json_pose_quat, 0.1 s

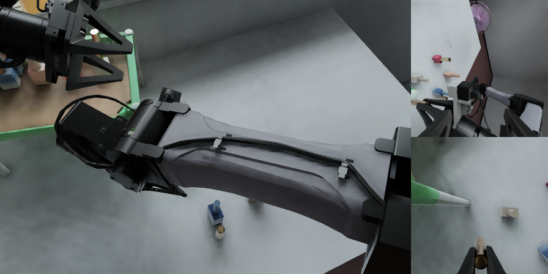R 275 71 114, 48 0 -88, -28 -95 -15, 14. L 350 107 283, -4 -93 -37, -11 -36 93, 63. Camera 24 13 627, 49 -5 -87, -6 -100 3
{"right": {"position": [0.275, 0.071, 0.114], "rotation": [0.040, -0.956, 0.156, -0.243], "gripper": 0.014}, "left": {"position": [0.350, 0.107, 0.283], "rotation": [0.562, 0.825, -0.057, 0.014], "gripper": 0.063}}

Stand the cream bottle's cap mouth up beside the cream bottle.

{"right": {"position": [0.276, 0.046, 0.046], "rotation": [-0.025, -0.967, 0.134, -0.215], "gripper": 0.000}, "left": {"position": [0.357, 0.108, 0.267], "rotation": [0.555, 0.828, -0.079, 0.006]}}
